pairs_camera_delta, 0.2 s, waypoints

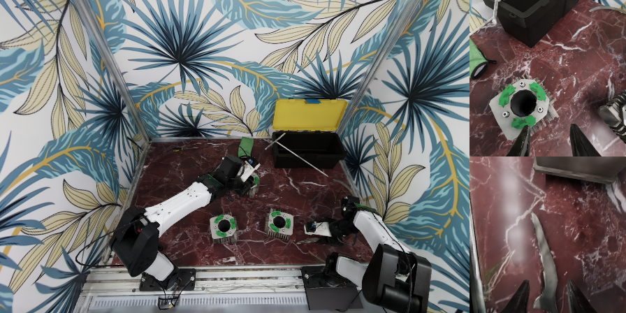R 344 334 810, -38 57 73, 6 -77 63, 38. L 59 101 804, 59 5 81, 62 61 -49, 37. Camera 880, 1 -62 -78

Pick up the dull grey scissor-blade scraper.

R: position x=-1 y=+10 z=+8 rotation rx=-0.1 ry=+0.0 rz=-0.2 grip=+1 | L: grip=+1
